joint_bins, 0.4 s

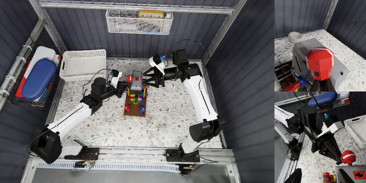R joints 15 98 108 -65 -70 -41, 311 -59 373, -5 96 -27, 98 -1 -22, 54. L joints -29 78 53 9 22 -10, 349 39 254, 59 -76 -26, -70 -65 31, 11. Camera -100 -15 981, 48 -1 -88, 2 -100 2

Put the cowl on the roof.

128 128 128 129 128 129 150 126 128 130 124 144 141 10
